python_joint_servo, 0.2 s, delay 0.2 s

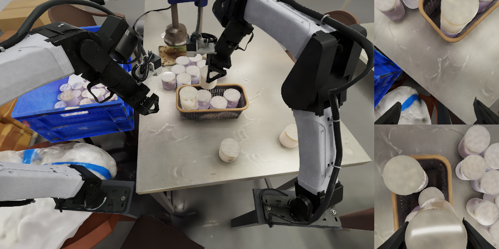R joints 27 129 130 -79 -19 -63, 403 -35 165, 2 39 -92, 100 2 3, 65. L joints -27 74 66 -61 4 10, 250 160 179, 30 -23 -93, -61 -79 -1, 91. Camera -80 -1 562, 55 6 -83, 6 -100 -3
right.servo_j([0.467, 2.260, 2.268, -1.376, -0.337, -1.092])
right.gripper.move(0.065)
left.servo_j([-0.479, 1.292, 1.150, -1.056, 0.067, 0.176])
left.gripper.move(0.091)

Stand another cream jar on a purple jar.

right.servo_j([0.470, 2.287, 2.241, -1.375, -0.331, -1.099])
right.gripper.move(0.055)
left.servo_j([-0.479, 1.300, 1.140, -1.052, 0.070, 0.177])
left.gripper.move(0.092)
